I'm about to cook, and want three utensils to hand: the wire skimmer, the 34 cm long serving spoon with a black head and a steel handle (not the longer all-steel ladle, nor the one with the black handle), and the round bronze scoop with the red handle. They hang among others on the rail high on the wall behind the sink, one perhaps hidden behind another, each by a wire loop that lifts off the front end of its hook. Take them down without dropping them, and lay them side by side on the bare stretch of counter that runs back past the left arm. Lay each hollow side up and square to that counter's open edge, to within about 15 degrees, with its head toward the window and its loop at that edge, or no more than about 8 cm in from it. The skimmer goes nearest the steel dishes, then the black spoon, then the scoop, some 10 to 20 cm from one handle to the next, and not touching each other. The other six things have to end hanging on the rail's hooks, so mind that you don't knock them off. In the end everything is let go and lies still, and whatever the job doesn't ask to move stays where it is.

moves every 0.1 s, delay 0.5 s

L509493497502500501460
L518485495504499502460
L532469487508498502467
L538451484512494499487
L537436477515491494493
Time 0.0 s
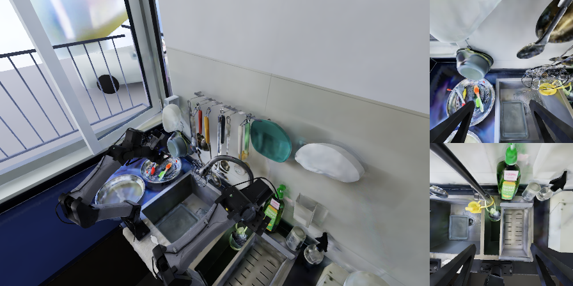C539 R533669348527589537577503436092 L434666439557556561573500432092

L531430474516486489500
L521428469515484484500
L513426467513482479500
L506431473510480478500
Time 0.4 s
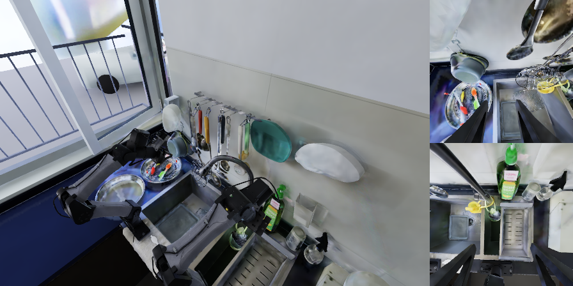C539 R533669348527589537577503436092 L443663434558556559569505427044

L503435479508479477500
L502451495505478482500
L502464506503478486500
L498477511502483491500
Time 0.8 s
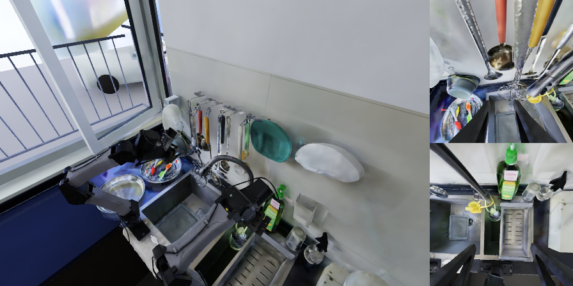C539 R533669348527589537577503436092 L460645419564542564566511426041

L493484509501488493500
L490488506501493495500
L491488504500495495500
L492489502500497496500
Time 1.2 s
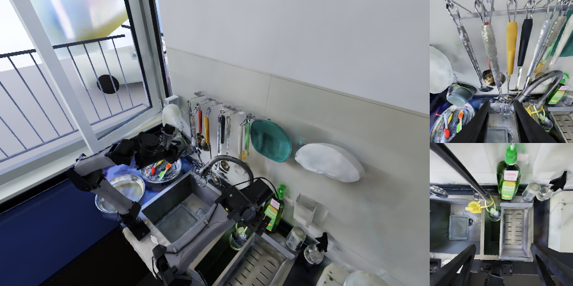C539 R533669348527589537577503436092 L467629409563525574575504434041

L493490502500497496500
L495493501500498497500
L497497500
L498498500
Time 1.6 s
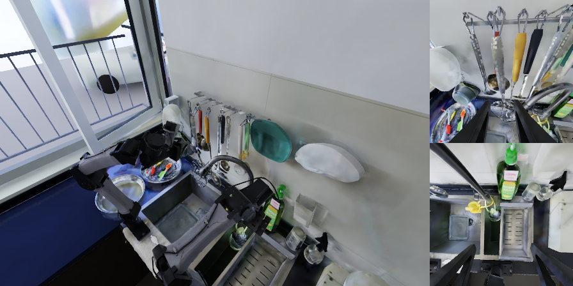C539 R533669348527589537577503436092 L467626412556522580582503443041

hold
hold
hold
hold
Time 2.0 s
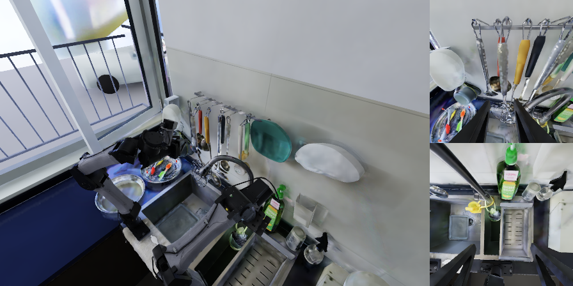C539 R533669348527589537577503436092 L466624412554520582583500445041

L507503505499497498500
L514506511499494495500
L523514518498491495500
L531521524498489496500
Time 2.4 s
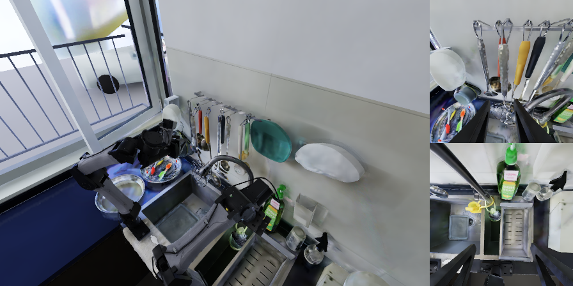C539 R533669348527589537577503436092 L466624412554520582584499445041

L530524525499491499500
L526522523499493501500
L520515522500495500500
L517511521500496499500
L516511520500497499500
L516513518499498501500
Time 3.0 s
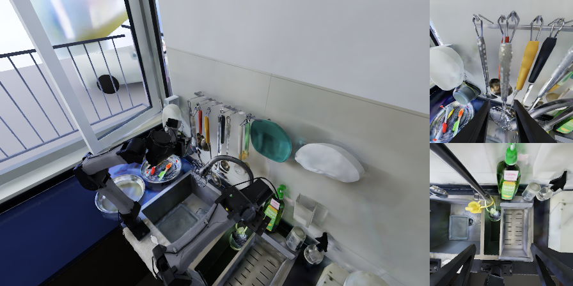C539 R533669348527589537577503436092 L470626418547520586588497452041

L515513512
L514512507
L512508503
L510506502
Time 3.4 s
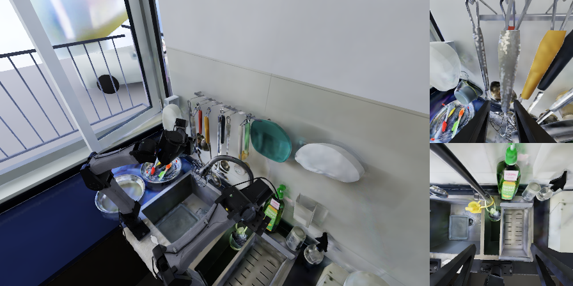C539 R533669348527589537577503436092 L474629425540520590592496460041

L510506502
L510506502
L509506502
L507506501
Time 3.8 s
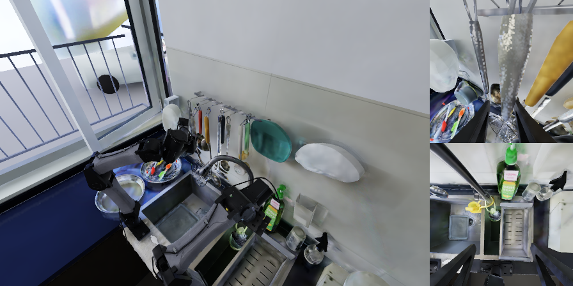C539 R533669348527589537577503436092 L475631428537521591593497463041

L504505500
L501504500
L500503500
hold
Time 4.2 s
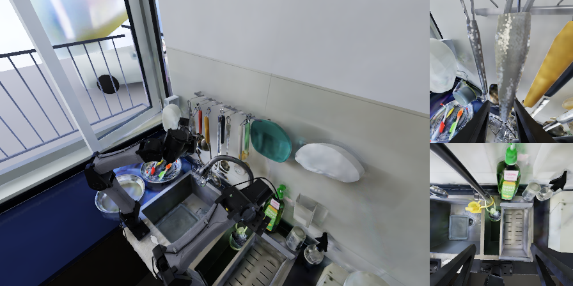C539 R533669348527589537577503436092 L476631428538521590592496462041

hold
hold
hold
L499500500501499500460
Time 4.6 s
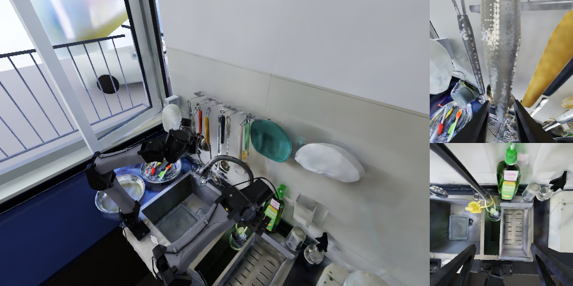C539 R533669348527589537577503436092 L478633429539521590592497461041

L499500500501499500460
L499499500500499500481
L499499500500500500481
L499499500500500501481
L498498501501500502490
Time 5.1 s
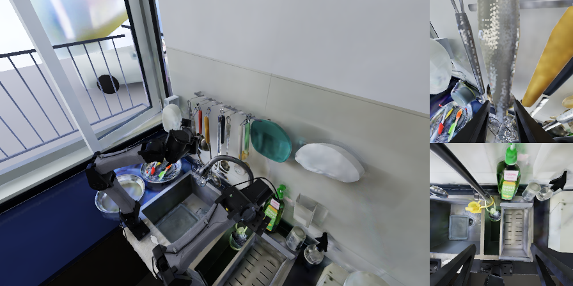C539 R533669348527589537577503436092 L478633429539521590592497461031

L497497503502500503490
L495494504504500504490
L494493505505501504490
L494492505505501504490
L494491503504501504490
L495492502503501502490
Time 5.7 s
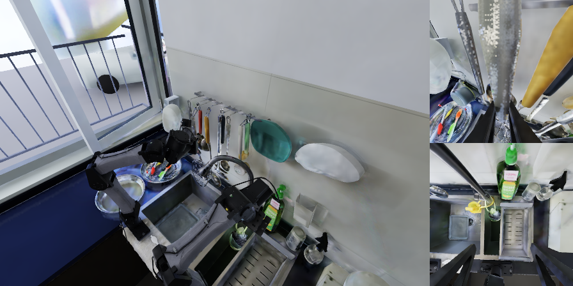C539 R533669348527589537577503436092 L478633429539521590592497461021

L496493500
L497493499
L497494499
L497494499
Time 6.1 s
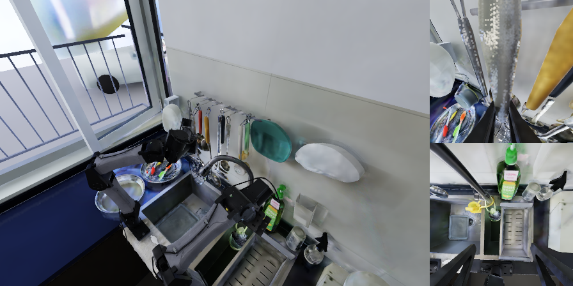C539 R533669348527589537577503436092 L477632430537519591592502462021

L497494499
L498494499
L499495499
L499495499
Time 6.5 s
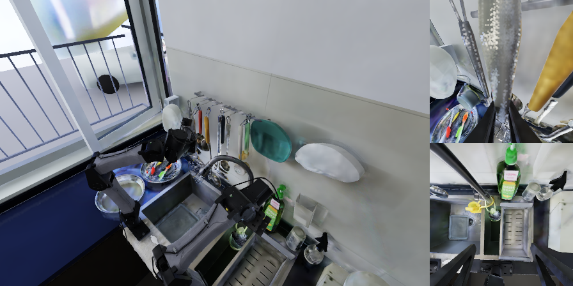C539 R533669348527589537577503436092 L476632431536519591592505462021

L499496500
L499496500
L499496500
L499496501
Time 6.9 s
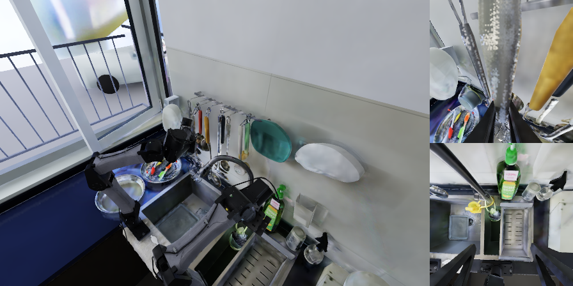C539 R533669348527589537577503436092 L476632431537519591592507462021

L498497501
L498497501
L498497501
L499498501
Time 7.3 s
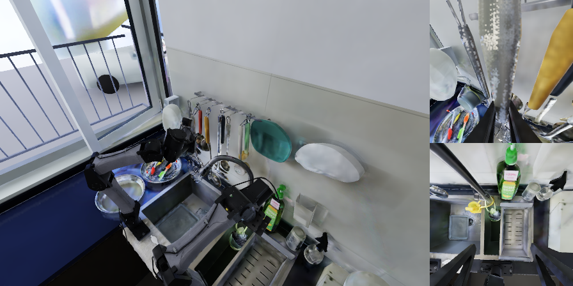C539 R533669348527589537577503436092 L476632430538519591592507460021

hold
hold
hold
L495498499502500501490
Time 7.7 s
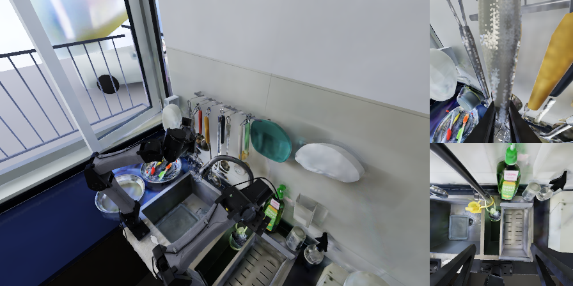C539 R533669348527589537577503436092 L476631430538518591592506460021

L490497498503500501490
L475495497503502502490
L462494496503504503490
L445487497500508503490
L434482499498511503490
L430484510495507506490
L433490519493503510490
L437497526492496511490
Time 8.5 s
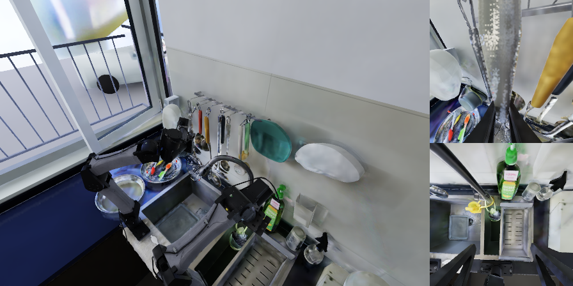C539 R533669348527589537577503436092 L472630430539517590591506459021

L440506526490493510490
L440512522489490508490
L437511519490487504490
L435508513492485501490
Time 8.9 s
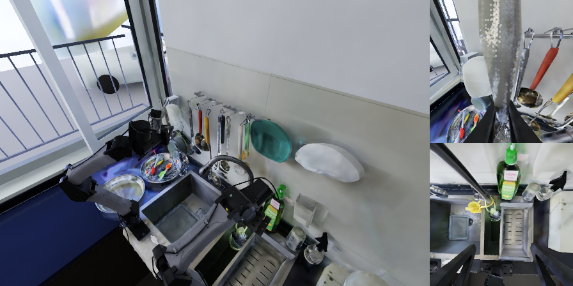C539 R533669348527589537577503436092 L446620433540514591592499460021

L433506510493483498490
L433507504494482495490
L433507501494481492490
L435513498494480487490
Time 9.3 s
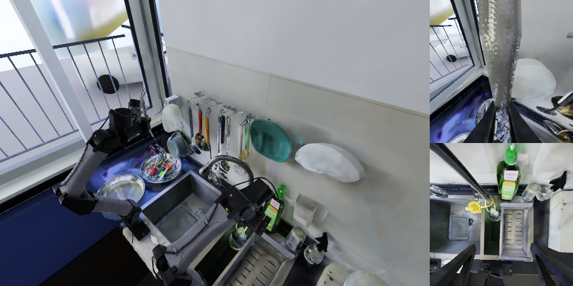C539 R533669348527589537577503436092 L418619445516522596599501483021

L436517497494479482490
L441521495496479477490
L443525496497480473490
L448529493500480469490
